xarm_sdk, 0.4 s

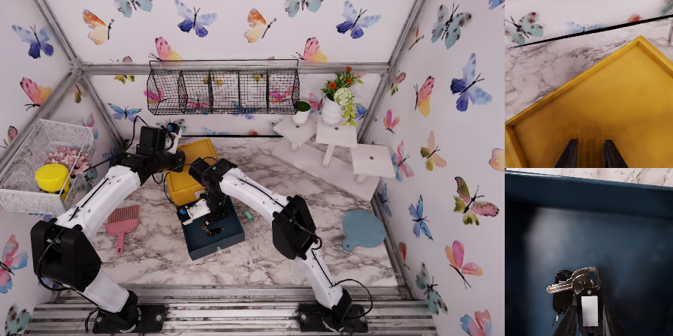R 272 75 125, -12 24 -96, 89 46 1, 21. L 451 186 237, 70 -18 -69, -25 -97 -1, 21. Camera -117 -62 893, 62 0 -78, 0 -100 0
right.set_servo_cartesian([271.8, 75.0, 124.9, 179.5, -15.8, 117.6])
right.set_gripper_position(207)
left.set_servo_cartesian([450.6, 185.8, 236.9, -179.4, -46.5, -15.1])
left.set_gripper_position(202)

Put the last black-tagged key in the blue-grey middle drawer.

right.set_servo_cartesian([268.0, 83.5, 105.7, 180.3, -15.1, 117.4])
right.set_gripper_position(188)
left.set_servo_cartesian([437.1, 190.4, 210.7, -179.6, -41.1, -15.0])
left.set_gripper_position(195)
